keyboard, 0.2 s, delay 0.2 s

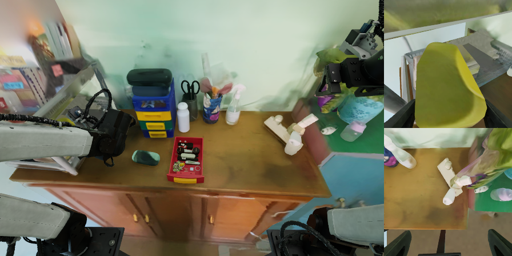R 369 245 360, 2 88 47, 100 0 -4, 94. L -374 426 382, -83 28 48, 51 4 86, 82. Camera 564, -1 72 70, 100 1 0

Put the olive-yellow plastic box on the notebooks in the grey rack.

L> x40
